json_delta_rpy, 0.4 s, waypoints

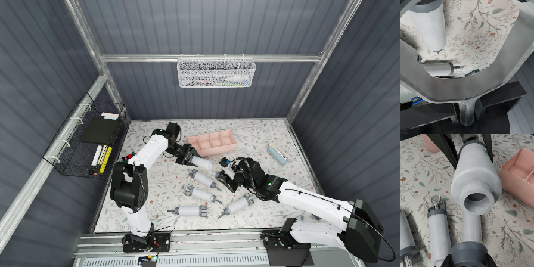R 231 -24 169, 44 69 -57, 84 -55 -1, 31. L 310 82 173, -12 -76 -64, 84 -42 34, 43. Camera -127 74 900, 64 -1 -77, -2 -100 0

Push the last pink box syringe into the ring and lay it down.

{"right": {"position": {"x": 4.7, "y": 5.3, "z": 15.9}, "rotation": {"roll": 6.2, "pitch": -4.8, "yaw": 0.0}, "grip": 0.21}, "left": {"position": {"x": -3.9, "y": 8.7, "z": -28.0}, "rotation": {"roll": 1.2, "pitch": 5.9, "yaw": -0.3}, "grip": 0.30}}
